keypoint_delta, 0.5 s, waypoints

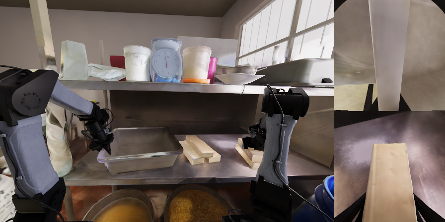R 539 357 661, 17 73 67, 96 2 -27, 76. L -301 331 542, 20 94 27, 94 -26 22, 5. Camera 424, 0 19 98, 100 -2 0

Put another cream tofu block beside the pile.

R500500499509501500500499500 L503470510504487527515486532
